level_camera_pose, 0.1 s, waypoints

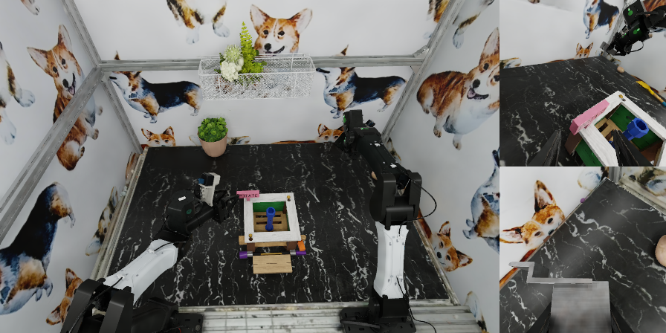R 389 754 729, 26 78 56, 71 24 -66, 46. L -73 683 457, 67 23 70, 74 -29 -61, 51. Camera 891, -1 76 64, 100 1 0
R597688432526578556571524434046 L482671364567523570574471439051

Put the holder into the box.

R584687423508587549570530435000 L487665368577514563561456434051
